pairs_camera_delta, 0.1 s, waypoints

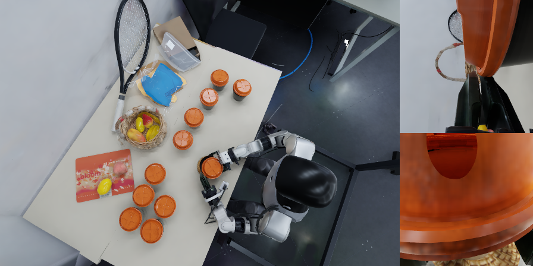R 41 159 910, -90 43 8, -39 -88 27, 68. L 8 180 849, -43 -87 24, 0 26 97, 2. Camera 955, 0 -27 -96

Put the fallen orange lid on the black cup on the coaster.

R: position x=-1 y=-1 z=-2 rotation rx=-0.1 ry=+0.1 rz=+0.2 grip=-9 | L: position x=+0 y=+1 z=+0 rotation rx=-0.3 ry=+0.2 rz=+0.5 grip=-1
